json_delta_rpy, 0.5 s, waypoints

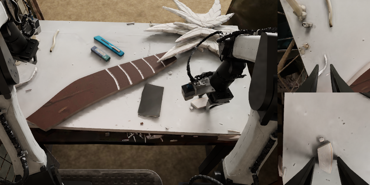R 298 -218 14, -7 20 -98, 96 29 0, 53. L 412 372 58, 17 -1 -99, -19 -98 -3, 28. Camera -117 4 692, 54 0 -84, 2 -100 2

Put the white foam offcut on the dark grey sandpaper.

{"right": {"grip": 0.57}, "left": {"position": {"x": -17.1, "y": -2.2, "z": -6.6}, "rotation": {"roll": -0.8, "pitch": 4.1, "yaw": -1.3}}}
